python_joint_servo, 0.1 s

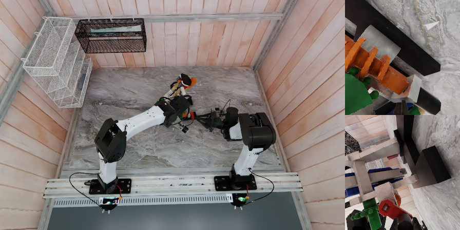R joints 1 106 27 54 -61 85, 334 -151 66, 42 88 -22, -37 -6 -93, 15. L joints -51 111 91 -52 -25 84, 330 12 109, 50 6 -87, -66 67 -34, 0. Camera -148 -5 966, 49 0 -87, -2 -100 -1
right.servo_j([0.011, 1.852, 0.463, 0.938, -1.064, 1.476])
right.gripper.move(0.015)
left.servo_j([-0.885, 1.937, 1.580, -0.900, -0.441, 1.469])
left.gripper.move(0.000)

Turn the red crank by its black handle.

right.servo_j([0.013, 1.784, 0.430, 0.873, -1.029, 1.459])
right.gripper.move(0.010)
left.servo_j([-0.884, 1.955, 1.571, -0.908, -0.427, 1.466])
